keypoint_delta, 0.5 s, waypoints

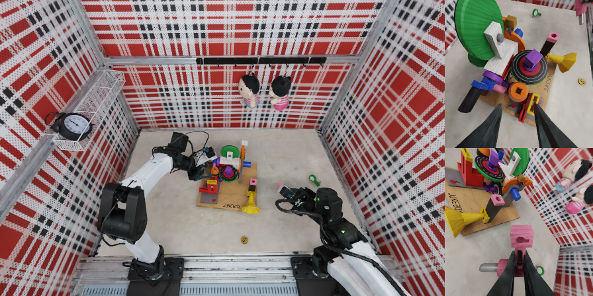R 257 702 369, -41 43 81, 53 -60 59, 13. L -64 712 469, 68 70 19, 27 0 -96, 52. Camera 880, 0 77 64, 100 0 0

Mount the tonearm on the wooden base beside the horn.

R473484536454450489430458470 L501499499499501502498501502
